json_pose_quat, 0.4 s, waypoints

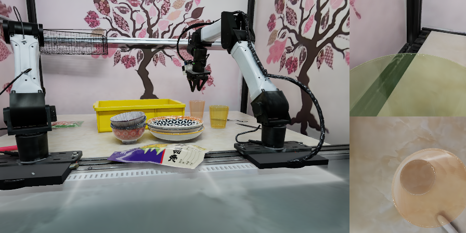R 502 -213 156, 32 3 -95, 37 -92 10, 35. L 471 495 48, 91 37 -18, 38 -93 0, 92. Camera -530 57 216, 97 -16 -18, -16 -99 0
{"right": {"position": [0.502, -0.213, 0.156], "rotation": [0.019, 0.967, 0.195, 0.162], "gripper": 0.035}, "left": {"position": [0.471, 0.495, 0.048], "rotation": [0.123, -0.754, -0.146, -0.629], "gripper": 0.092}}

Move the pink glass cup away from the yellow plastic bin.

{"right": {"rotation": [0.018, 0.967, 0.196, 0.163], "gripper": 0.034}, "left": {"position": [0.427, 0.478, 0.069], "rotation": [0.120, -0.764, -0.145, -0.617]}}
